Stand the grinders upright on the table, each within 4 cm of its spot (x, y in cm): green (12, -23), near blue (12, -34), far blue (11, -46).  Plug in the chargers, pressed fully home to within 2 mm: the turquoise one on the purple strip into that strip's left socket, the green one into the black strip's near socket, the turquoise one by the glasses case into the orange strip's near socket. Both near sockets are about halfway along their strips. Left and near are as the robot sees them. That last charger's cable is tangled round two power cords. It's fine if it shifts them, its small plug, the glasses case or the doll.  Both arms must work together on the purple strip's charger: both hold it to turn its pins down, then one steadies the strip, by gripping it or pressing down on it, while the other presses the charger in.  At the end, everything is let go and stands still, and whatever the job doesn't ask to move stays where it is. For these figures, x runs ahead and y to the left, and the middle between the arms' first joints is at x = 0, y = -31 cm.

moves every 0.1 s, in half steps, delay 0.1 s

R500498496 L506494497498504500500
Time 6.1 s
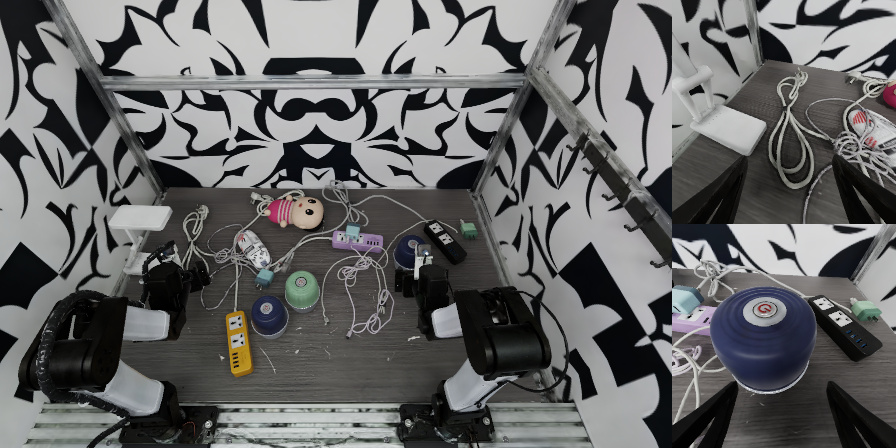C551 R557710376504550586600491500090 L393703374476544587596496529090

R501494492 L515488492496506502500
R500482484494500501500 L535468480490516503500
R501468478490500501500 L552452472485524504500
R500470484494500501500 L545464477485522504500
R502464484486498502500 L556464470477528505500
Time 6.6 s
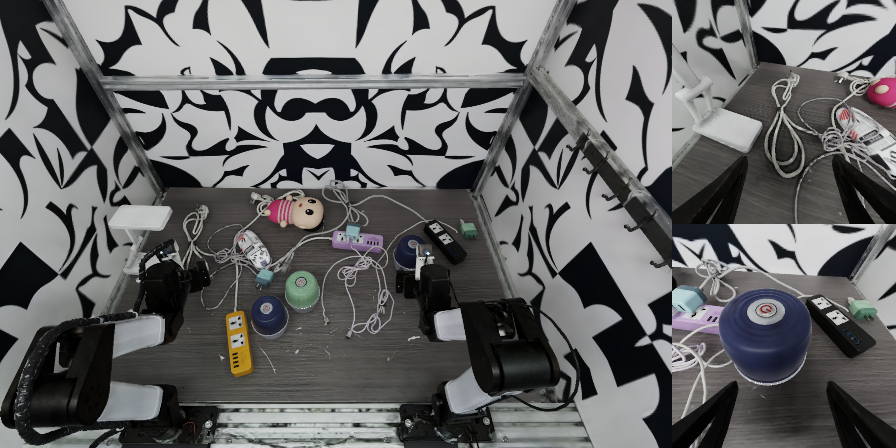C551 R557707373504551586600491500090 L397697371481545587597497523090

R504460484477498503500 L569464460467534508500
R504432486473498503500 L589444448465544510500
R505422489470498503500 L593434442463546510500
R504442482463498504500 L586464435458544511500
R505466474457498503500 L582494431454542511500
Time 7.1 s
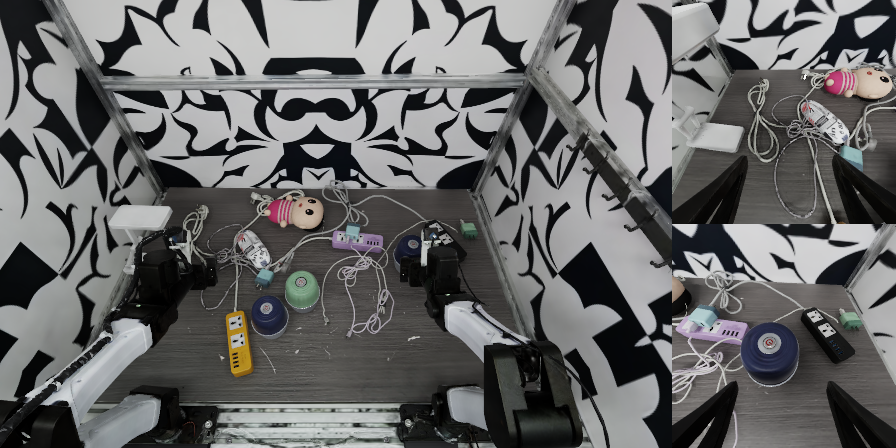C551 R557693374503557582600492502090 L412682366499553585600502500090

R503486470459498503500 L564512437459534509500
R498488482461496504500 L563514439465532510500
R494488495463496504500 L567510441469534508500
R492490503470496503500 L562504449477530507500
R488498513470498503500 L562500451479530508500
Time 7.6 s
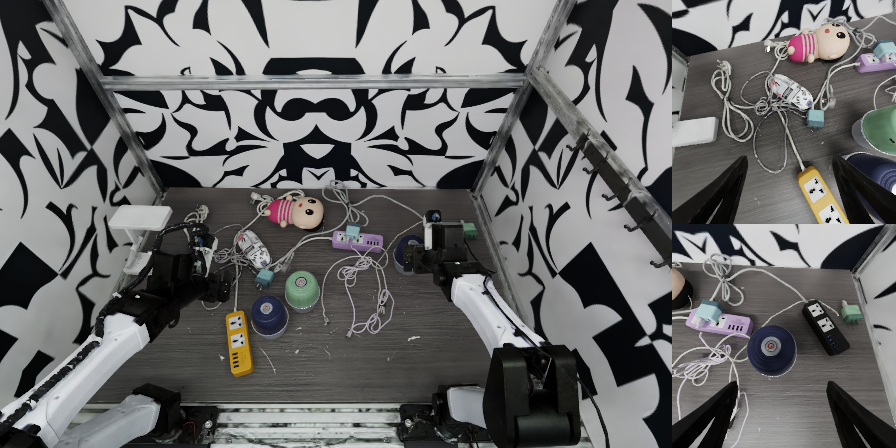C551 R557686374501572569600494505090 L427683356514571569597504476090

R486506520468498502500 L566502451477532507500
R485506526471498503500 L559502457479528506500
R483504526473498505500 L561504457479528506500
R480502518477498505500 L559506457479528506500
R480502516479498504500 L559502458481528506500
